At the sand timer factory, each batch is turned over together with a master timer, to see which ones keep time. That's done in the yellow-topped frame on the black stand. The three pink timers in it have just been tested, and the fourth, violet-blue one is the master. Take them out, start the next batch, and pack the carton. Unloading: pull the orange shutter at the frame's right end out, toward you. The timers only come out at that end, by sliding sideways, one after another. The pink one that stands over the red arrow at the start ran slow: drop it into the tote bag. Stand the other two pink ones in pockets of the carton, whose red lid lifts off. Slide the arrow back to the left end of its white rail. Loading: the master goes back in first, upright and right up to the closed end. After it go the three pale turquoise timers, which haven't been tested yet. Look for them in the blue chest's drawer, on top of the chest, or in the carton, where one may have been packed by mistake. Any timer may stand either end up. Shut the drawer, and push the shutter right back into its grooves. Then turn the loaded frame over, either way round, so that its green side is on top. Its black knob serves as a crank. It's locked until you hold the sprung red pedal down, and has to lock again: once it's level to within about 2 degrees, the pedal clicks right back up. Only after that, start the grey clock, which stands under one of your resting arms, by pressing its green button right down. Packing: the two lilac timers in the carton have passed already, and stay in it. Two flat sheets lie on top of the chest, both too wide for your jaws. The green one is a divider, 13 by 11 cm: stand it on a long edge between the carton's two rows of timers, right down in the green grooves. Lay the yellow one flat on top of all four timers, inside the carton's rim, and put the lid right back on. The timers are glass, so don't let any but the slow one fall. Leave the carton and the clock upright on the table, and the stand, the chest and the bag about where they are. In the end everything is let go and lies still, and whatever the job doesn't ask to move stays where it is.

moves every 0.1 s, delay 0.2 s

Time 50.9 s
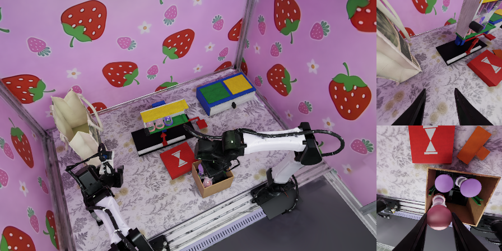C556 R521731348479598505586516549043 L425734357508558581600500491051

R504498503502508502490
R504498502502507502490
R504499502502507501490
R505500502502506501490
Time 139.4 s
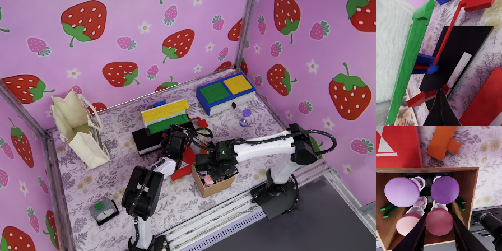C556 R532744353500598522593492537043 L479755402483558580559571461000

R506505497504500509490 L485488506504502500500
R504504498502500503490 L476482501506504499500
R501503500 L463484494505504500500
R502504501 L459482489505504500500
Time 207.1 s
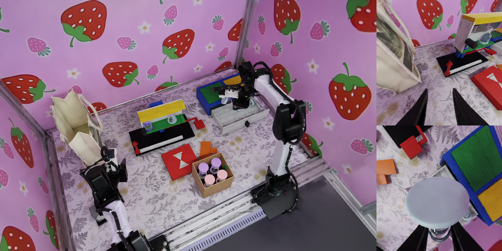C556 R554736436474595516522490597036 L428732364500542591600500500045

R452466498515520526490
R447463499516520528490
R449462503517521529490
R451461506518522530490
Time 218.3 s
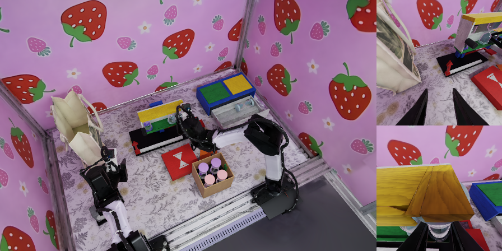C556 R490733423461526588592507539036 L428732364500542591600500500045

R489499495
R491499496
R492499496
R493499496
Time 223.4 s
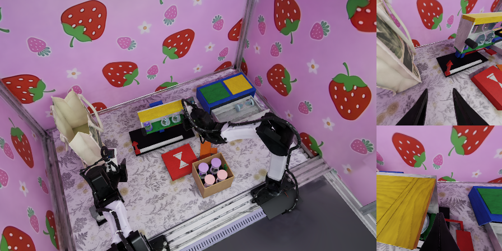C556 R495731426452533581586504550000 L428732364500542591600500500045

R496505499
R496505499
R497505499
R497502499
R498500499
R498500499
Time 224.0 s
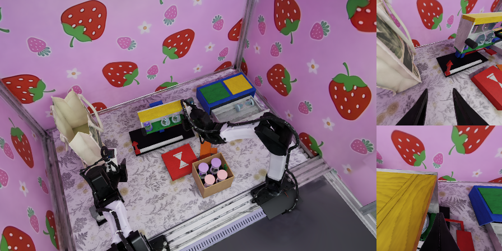C556 R494732426452534581586503550000 L428732364500542591600500500045

hold
hold
hold
R489502494499501500500
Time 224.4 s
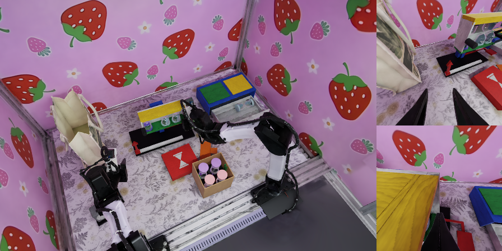C556 R494732426451534580586503551000 L428732364500542591600500500045

R478504489499503499500
R468505484499503499500
R466508480498503499500
R471509483498502498500
R474509485498502498500
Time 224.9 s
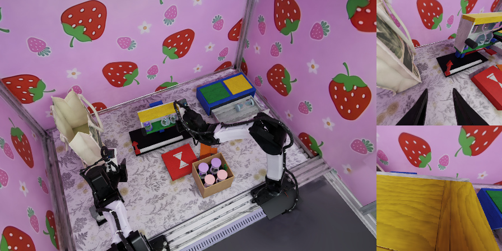C556 R485731423450532581586503552000 L428732364500542591600500500045

R485507490498501499500
R493506493
R501507496
R500506496
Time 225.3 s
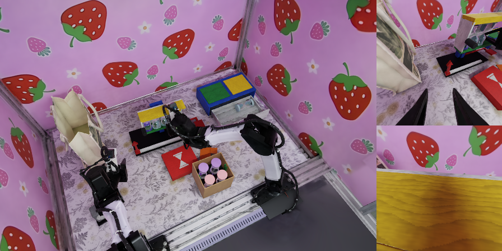C556 R476732420450532580585503552000 L428732364500542591600500500045

R511504485498500497500
R521502474498500495500
R525502469497499494500
R533497468497495490540
R540495473497492487540
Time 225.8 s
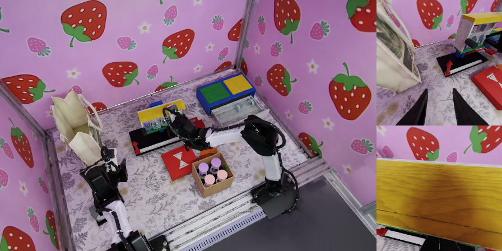C556 R478734416450535579585501553000 L428732364500542591600500500045

R535499481498493487527
R537504486497489483500
R540510491496486480500
R550514495495483475500
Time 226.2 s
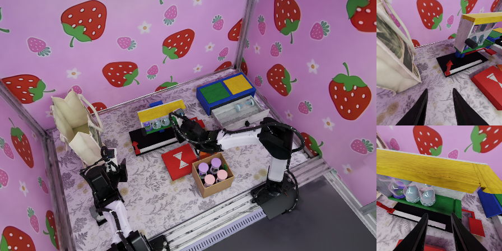C556 R486730408447539575581496559042 L428732364500542591600500500045

R554510499496482475500
R539510496496485480500
R539514495496484479500
R541518496495483477500
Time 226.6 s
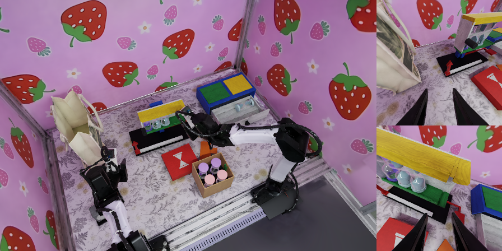C556 R498729410446550567571484569043 L428732364500542591600500500045

R537516495495485480500
R542511500496485481500
R542510500496483480500
R536508498496485483500
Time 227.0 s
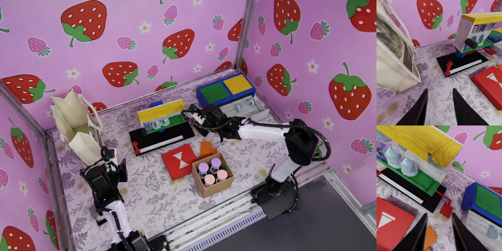C556 R508731412448561560558475577043 L428732364500542591600500500045

R538504503496485483500
R537501503496483482500
R533500501497484484500
R537503504497485483500
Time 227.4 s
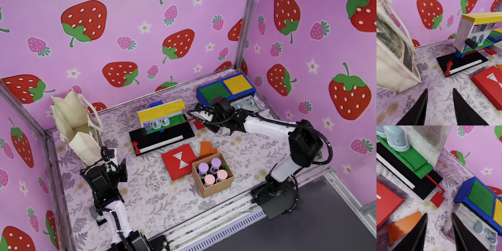C556 R520734417452571552544468584043 L428732364500542591600500500045

R538509503495485482500
R535509503495486483500
R537512507495487483500
R538515506494486482500
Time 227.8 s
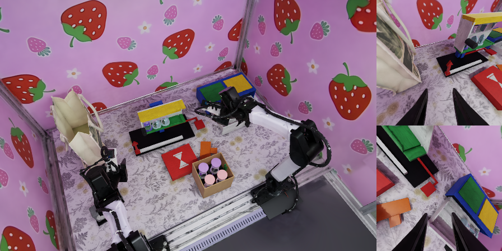C556 R530732423457577547530462588043 L428732364500542591600500500045

R535514505493487483500
R536514506493487483500
R536514506493486482500
R534514505493487483500
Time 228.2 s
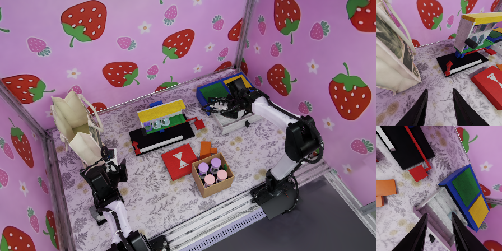C556 R541733430466583543516460590043 L428732364500542591600500500045

R536516507493488483500
R537517508492487482500
R535516507493489483500
R537517509493489482500
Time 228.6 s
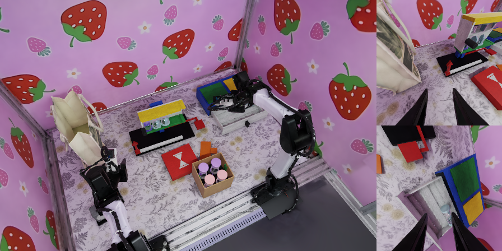C556 R550736437474589539501460592043 L428732364500542591600500500045

R537518508492488481500
R535517508492489482500
R536519509492490481500
R536521509492489480500
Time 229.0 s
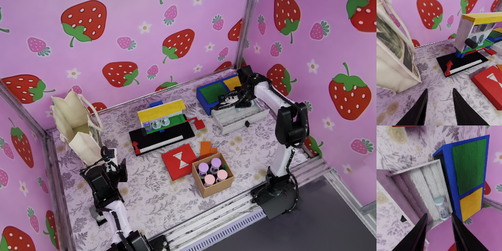C556 R560739445484592535486462592043 L428732364500542591600500500045

R533520508492490482500
R531522508492492484500
R528521505491494486500
R524519503492495487500
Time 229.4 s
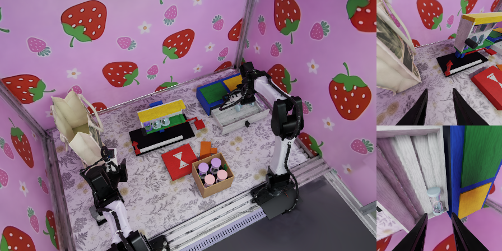C556 R568744453496594533472467590043 L428732364500542591600500500045

R521517500492496489500
R517513494492497492500
R515512494492498493500
R513512493492498494500
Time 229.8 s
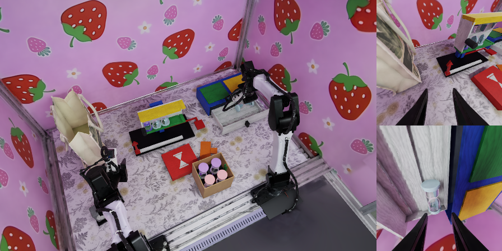C556 R573749459503595531465472589043 L428732364500542591600500500045

R512513492492499494500
R512514490492499494500
R512513491492499494500
R512512492493499495500
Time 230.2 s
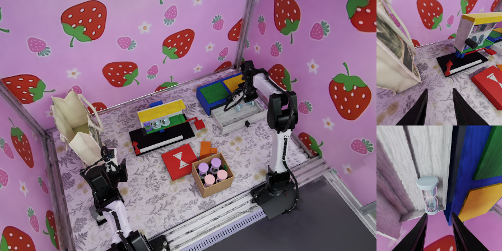C556 R575751461506595531462473588043 L428732364500542591600500500045

R512511492493499495500
R511510489493500496500
R509508488493500496500
R508506488493501497500
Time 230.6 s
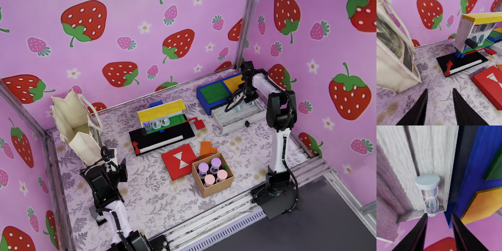C556 R576753462508595530460476588043 L428732364500542591600500500045

R507506488493501497500
R507507487493501497500
R507507485493501497500
R506507486493501498500
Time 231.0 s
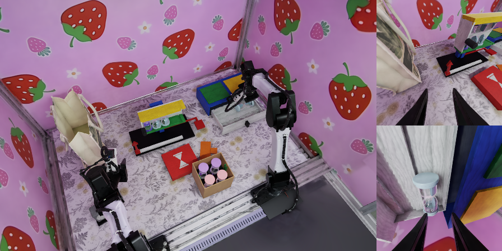C556 R577753463509595530459476588043 L428732364500542591600500500045

R505506489494500498500
R504505492496500499500
R502503495
R500501498
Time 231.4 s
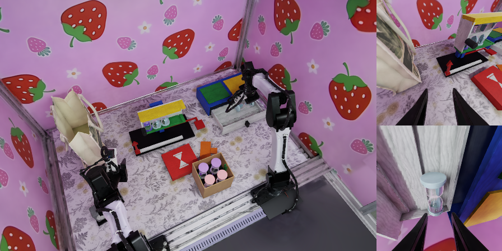C556 R578754461511596526459481589043 L428732364500542591600500500045

hold
hold
R503511506504501497500
R506521515508503495500
R506530516506502496500
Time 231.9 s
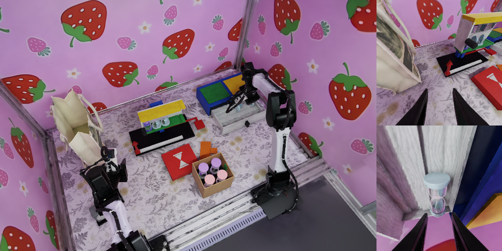C556 R578755460512596524459482590043 L428732364500542591600500500045

R504532516504501498500
R501522512
R502512506502501500500
R501502505
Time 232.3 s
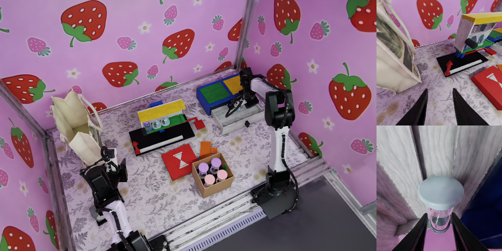C556 R580764461516596525459483590043 L428732364500542591600500500045

R501502503
R501502503
R501502503
R501502503501501500492
R501502503501501500492
R501502503501501500484
R501502502501501500484
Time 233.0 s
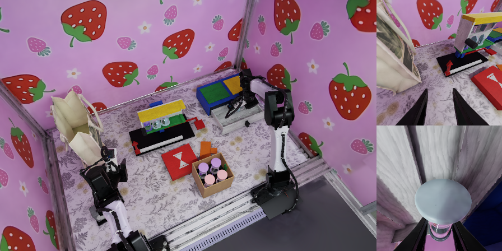C556 R580766461516595525459483590038 L428732364500542591600500500045

R501502501500501500484
R501502501500500500492
R501502501500500500492
R499486491497502500492
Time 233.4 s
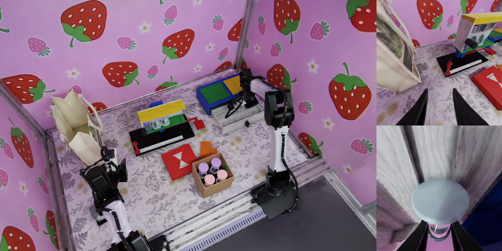C556 R580766462516595526459482590035 L428732364500542591600500500045

R497470481494503501490
R489452479497507506490
R482437477500511512490
R471433477505514518490
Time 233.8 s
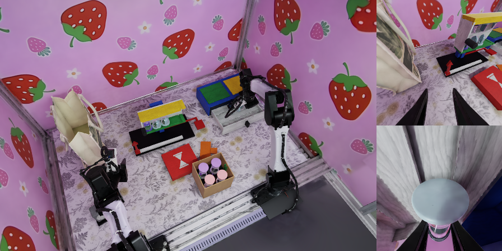C556 R581765460516596523461484591035 L428732364500542591600500500045

R463432480510516523490
R456442480510516525490
R453454477508516527490
R453463478507517528490
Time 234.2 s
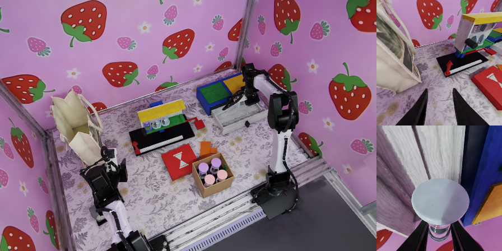C556 R577751455508597525477478595035 L428732364500542591600500500045

R453465480507517528490
R452462484509517529490
R451459488510517529490
R451458489511517530490
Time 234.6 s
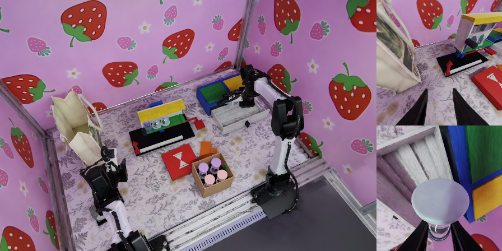C556 R567746447493596527499472596035 L428732364500542591600500500045

R451459490511517530490
R451459491511517530490
R451458492511517531490
R452457494512517531490
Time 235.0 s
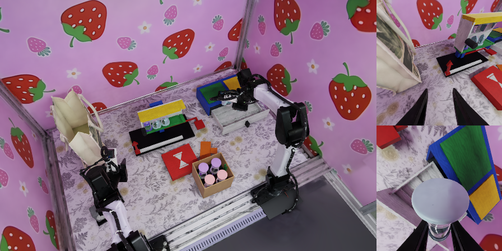C556 R556742442479591535522469593035 L428732364500542591600500500045

R453457494512517532490
R453456495512517532490
R453455495512517532490
R454454496513518532490
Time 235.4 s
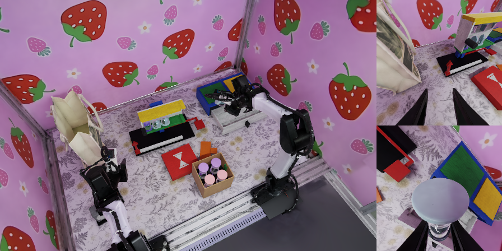C556 R546740437468584545544472585035 L428732364500542591600500500045

R457453497514518532490
R459452499514519533490
R460451500514519533490
R460450500514519534490
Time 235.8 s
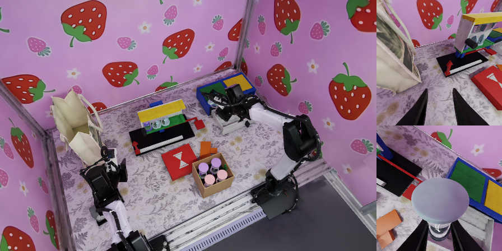C556 R534738432459573554563480575035 L428732364500542591600500500045

R461448500514519534490
R463448499514520535490
R464447500515520535490
R466450500514520536490
